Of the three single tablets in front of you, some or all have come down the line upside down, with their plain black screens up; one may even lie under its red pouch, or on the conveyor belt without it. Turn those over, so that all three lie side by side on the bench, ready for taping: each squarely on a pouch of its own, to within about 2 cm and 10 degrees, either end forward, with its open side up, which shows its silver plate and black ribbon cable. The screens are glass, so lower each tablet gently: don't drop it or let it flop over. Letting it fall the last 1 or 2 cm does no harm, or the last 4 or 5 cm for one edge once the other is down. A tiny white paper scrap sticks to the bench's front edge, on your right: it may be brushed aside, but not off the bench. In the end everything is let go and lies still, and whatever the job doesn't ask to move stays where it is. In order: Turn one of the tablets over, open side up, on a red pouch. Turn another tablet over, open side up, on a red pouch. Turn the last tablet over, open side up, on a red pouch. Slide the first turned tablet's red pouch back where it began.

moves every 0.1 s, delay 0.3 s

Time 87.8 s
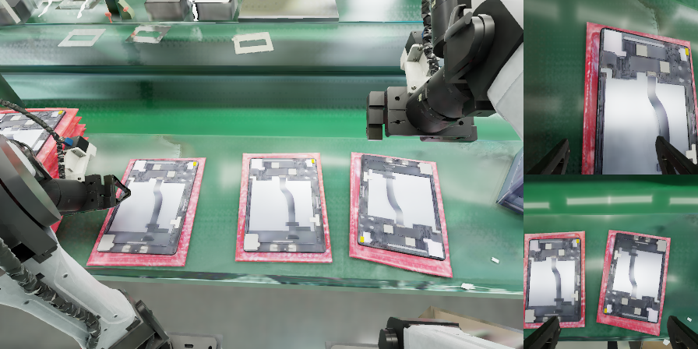C550 R553585338503585552600501493093 L417633347523580555596473499080

hold
hold
hold
L502507499
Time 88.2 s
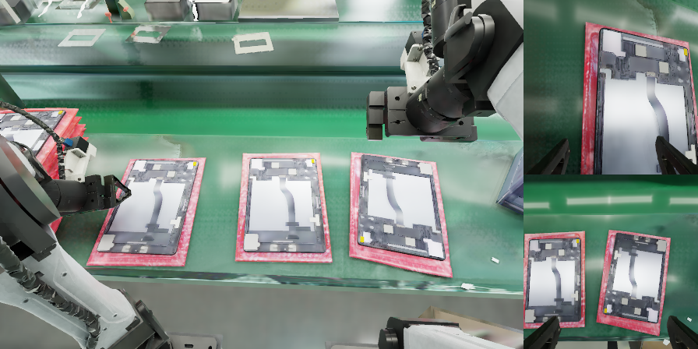C550 R553585338503585552600501493093 L418633347525579556596471498080

L504514499
L505519500
L504519502
L501514504
L500510505
L507507502500500499500
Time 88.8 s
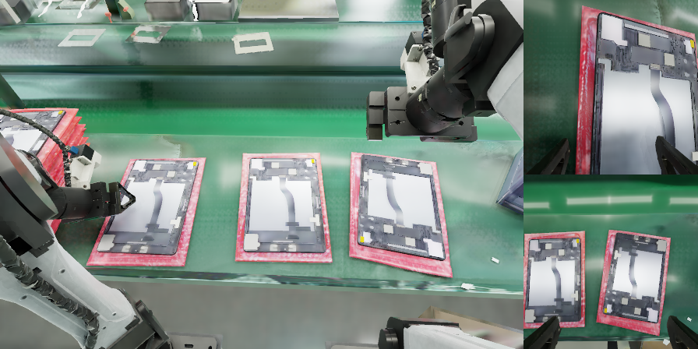C550 R553585338503585552600501493093 L419637345526580555595470499080

L516506498498500496500
L524506494496500493500
L531506490494501491500
L533505488493500491500
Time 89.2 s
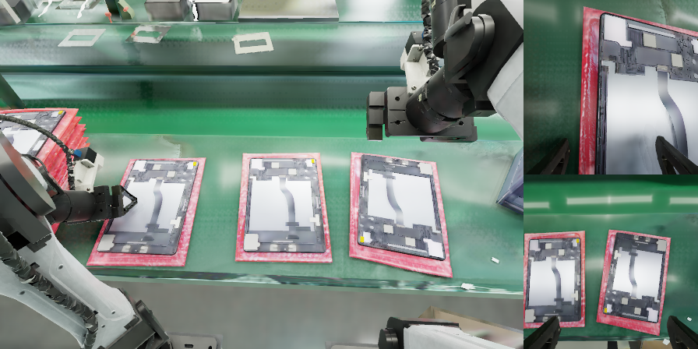C550 R553585338503585552600501493093 L418640347524578557596473497080

L534505486492500491500
L534506486492500492500
L532505487492499492500
L527506488492499492500
